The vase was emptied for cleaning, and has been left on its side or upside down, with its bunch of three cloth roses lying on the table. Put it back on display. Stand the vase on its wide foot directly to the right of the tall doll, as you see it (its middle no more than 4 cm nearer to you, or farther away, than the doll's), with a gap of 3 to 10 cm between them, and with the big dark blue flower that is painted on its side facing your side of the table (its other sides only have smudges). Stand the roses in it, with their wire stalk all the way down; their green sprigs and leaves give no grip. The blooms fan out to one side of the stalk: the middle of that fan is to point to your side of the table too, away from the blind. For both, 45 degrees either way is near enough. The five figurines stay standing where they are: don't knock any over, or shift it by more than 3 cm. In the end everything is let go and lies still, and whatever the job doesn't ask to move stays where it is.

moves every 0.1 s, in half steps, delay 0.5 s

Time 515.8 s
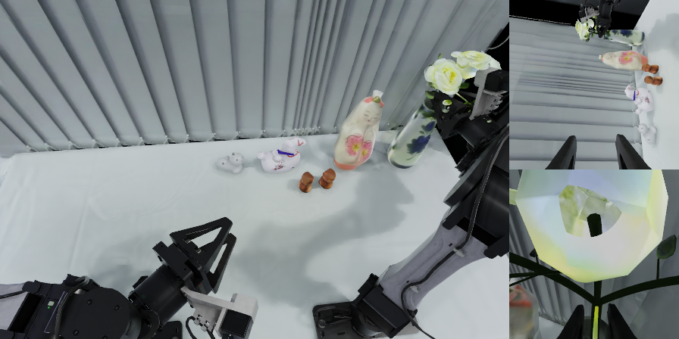C556 R596616381460496592592499540024 L488605295567505574506599488040

R500504502
R500504502
R500504502
R500504502
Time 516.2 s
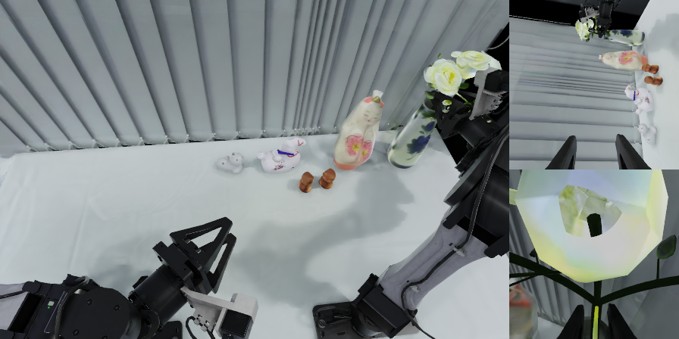C556 R596616381460496592592498540024 L488605295567505574507599488040

R500504502
R500504502
R502504502498500500518
R502504500498500500518
R502504500498500502516
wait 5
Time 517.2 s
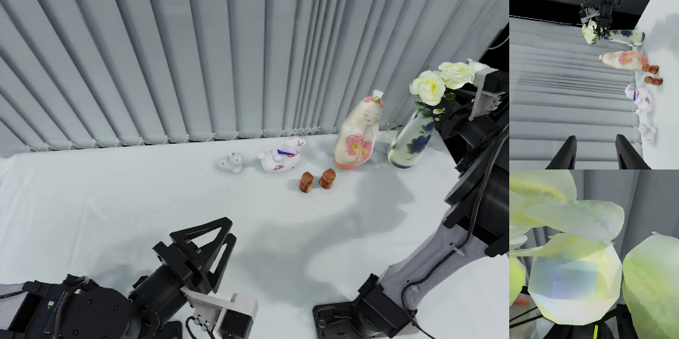C556 R596616381460496592592496540041 L488605295567505574507599488040

R505502493
R508500483
R514500466
R521502448
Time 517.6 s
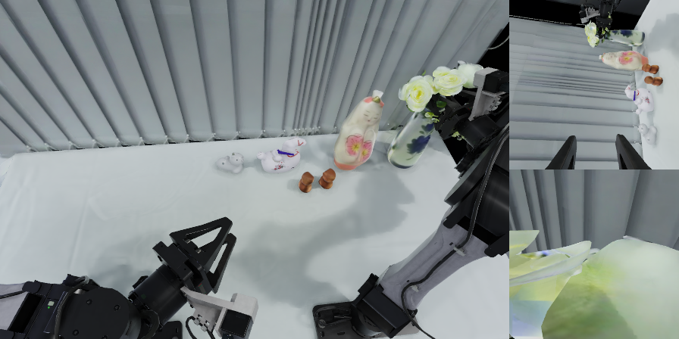C556 R596616381460496592592497540041 L488605295567505574507599488040

R525500431492502497500
R524494420489502493500
R523488412485516488500
R516484407484526486500
R505490410481532488500
R505500414479536489500
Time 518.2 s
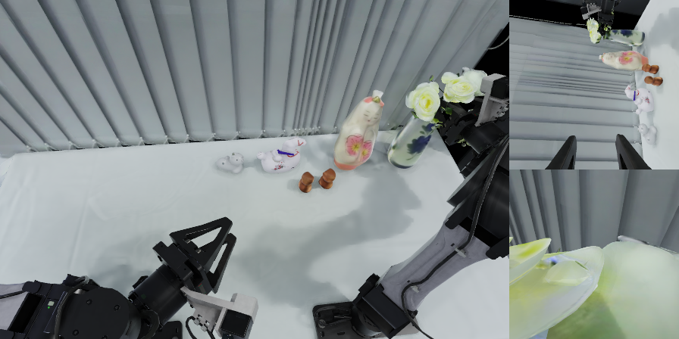C556 R601619374463499593593501537041 L488605295567505574507599488040

R506508432481532494500
R505508446485528494500
R502506470491518495500
R500500482495510493500
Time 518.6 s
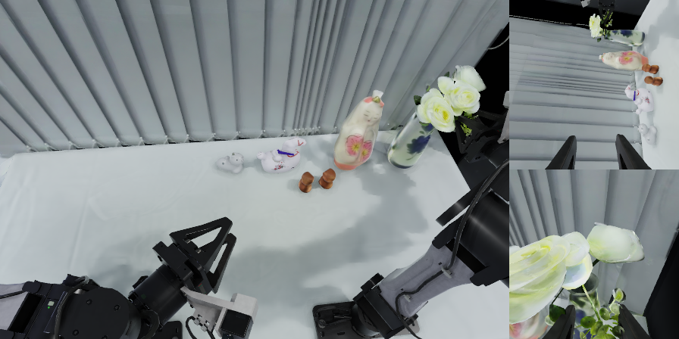C556 R605616361474507596596500527041 L488605295567505574507599488040

R501492492499506492500
R501486494501504490500
R501482494503502490500
R501480494505502489500
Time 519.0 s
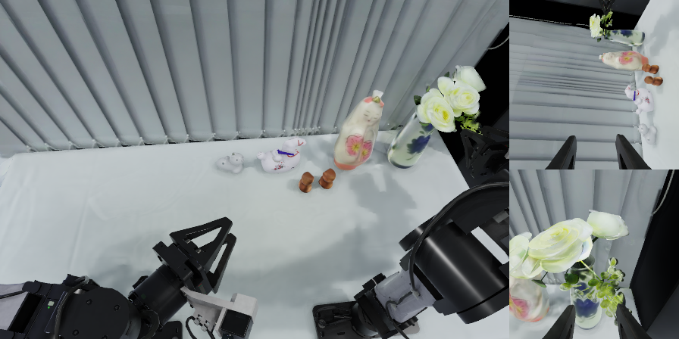C556 R606618353487517598599502513041 L488605295567505574507599488040

R500480496505502491500
R500486498505500493500
R502492500503500494500
R502496500
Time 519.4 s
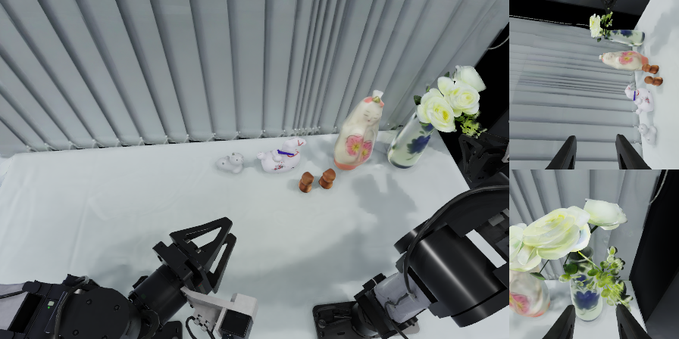C556 R606619352489519598599503511041 L488605295567505574507599488040

R502496500
R502496500
hold
hold
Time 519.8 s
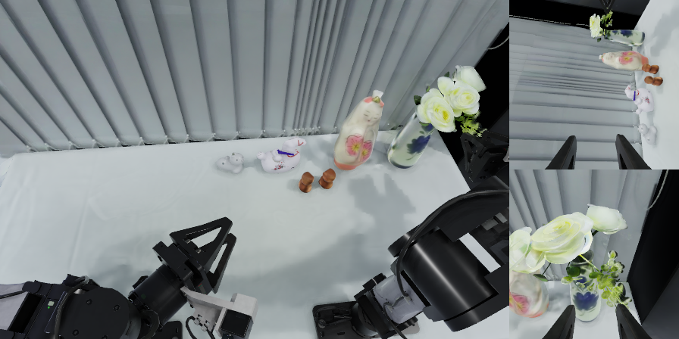C556 R606618351490518598599500510041 L488605295567505574507599488040

hold
hold
hold
hold
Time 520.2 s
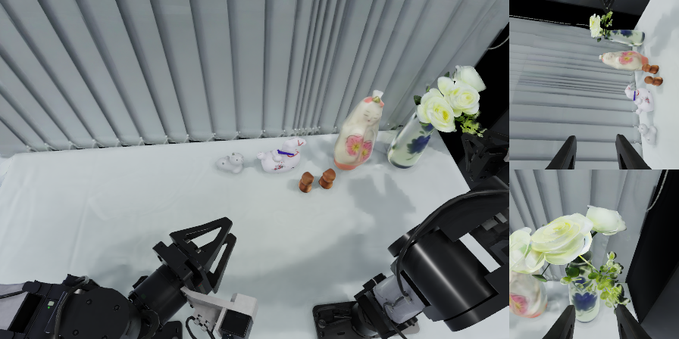C556 R606617351490518598599499510041 L488605295567505574507599488040

hold
hold
hold
hold
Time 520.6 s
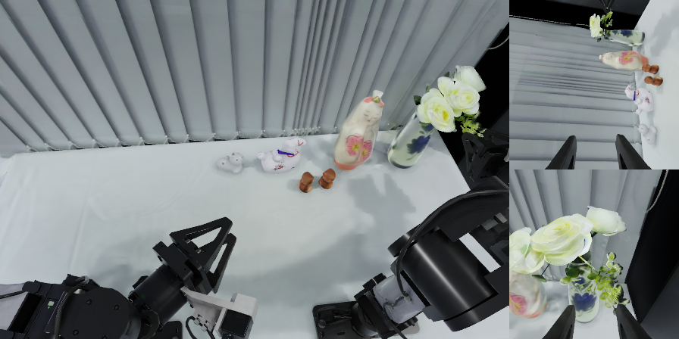C556 R606617351490518598599498510041 L488605295567505574507599488040

hold
hold
hold
hold
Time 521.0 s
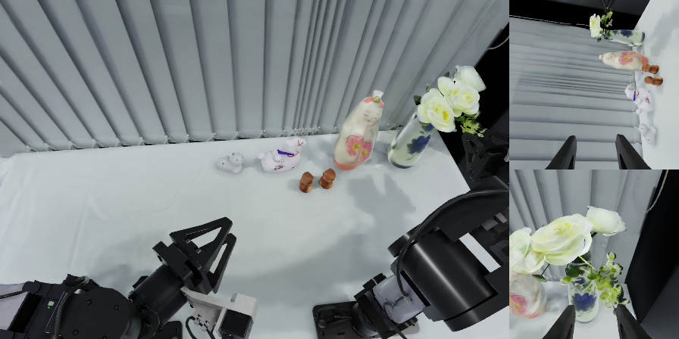C556 R606617351490518598599498510041 L488605295567505574507599488040

done
